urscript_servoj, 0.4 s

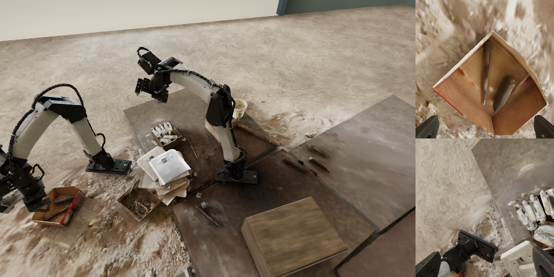R joints 64 110 123 -66 -1 57, 210 115 294, 25 55 -80, 19 -83 -52, 94. L joints 151 87 61 -58 2 13, -242 459 97, -9 8 -99, 67 74 0, 93. Camera -529 -233 887, 65 6 -75, 10 -99 0
servoj([1.1100, 1.9187, 2.1413, -1.1444, -0.0261, 1.0034]) # right
rq_move(1) # right
servoj([2.6416, 1.5165, 1.0668, -1.0062, 0.0327, 0.2333]) # left
rq_move(3) # left

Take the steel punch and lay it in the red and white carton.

rq_move(0) # right
servoj([2.6420, 1.5060, 1.0729, -1.0229, 0.0388, 0.2328]) # left
rq_move(0) # left
